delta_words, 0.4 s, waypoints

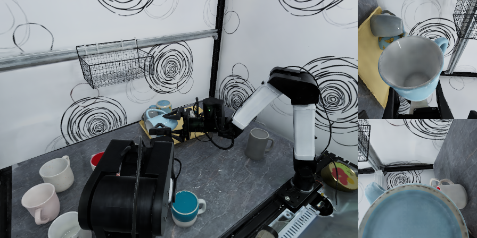R -45 438 648, -98 10 17, 9 99 -5, 75. L -63 429 553, -13 7 99, -1 -100 7, 94. Camera 615, 0 54 84, 100 0 0

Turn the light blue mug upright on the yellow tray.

R right 4 up 24 away 8 tipaway 2 cw 2 tipleft 5 close 41 L up 21 away 2 tipaway 3 tipleft 1 open 1
